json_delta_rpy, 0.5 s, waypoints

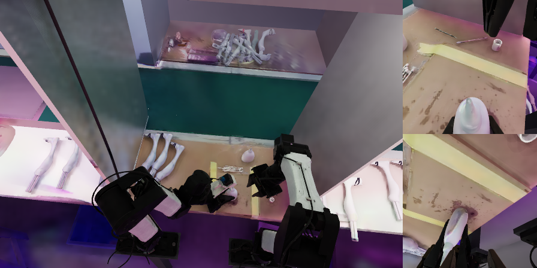R 180 -147 106, -5 36 -93, -86 -49 -14, 34. L 181 -77 41, 30 -83 -47, -93 -37 6, 29. Camera -158 19 902, 57 3 -82, 9 -100 3

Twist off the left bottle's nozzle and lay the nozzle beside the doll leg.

{"right": {"position": {"x": -3.2, "y": 16.0, "z": 8.1}, "rotation": {"roll": 7.2, "pitch": 4.7, "yaw": -15.9}, "grip": 0.34}, "left": {"position": {"x": 1.3, "y": -10.2, "z": -1.1}, "rotation": {"roll": -3.6, "pitch": -4.9, "yaw": 13.1}, "grip": 0.00}}
